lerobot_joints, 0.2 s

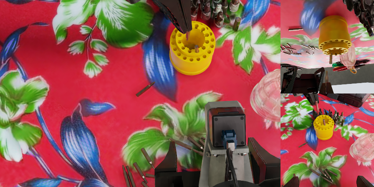R joints 59 97 36 29 3 2, 229 52 66, 48 70 -53, 82 -57 0, 78. L joints -5 94 62 -53 42 -94, 281 173 103, 0 -67 -74, 100 -4 3, 3. Camera 43 -74 833, 20 27 -94, 80 -60 0
{"right_j1.pos": 58.6, "right_j2.pos": 96.8, "right_j3.pos": 35.8, "right_j4.pos": 29.4, "right_j5.pos": 2.8, "right_j6.pos": 1.6, "right_grip.pos": 85, "left_j1.pos": -5.2, "left_j2.pos": 94.0, "left_j3.pos": 61.6, "left_j4.pos": -53.2, "left_j5.pos": 41.7, "left_j6.pos": -94.1, "left_grip.pos": 3}

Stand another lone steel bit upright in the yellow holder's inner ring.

{"right_j1.pos": 58.6, "right_j2.pos": 96.8, "right_j3.pos": 35.8, "right_j4.pos": 29.4, "right_j5.pos": 2.8, "right_j6.pos": 1.6, "right_grip.pos": 84, "left_j1.pos": -4.7, "left_j2.pos": 95.6, "left_j3.pos": 61.0, "left_j4.pos": -52.7, "left_j5.pos": 41.5, "left_j6.pos": -95.5, "left_grip.pos": 0}
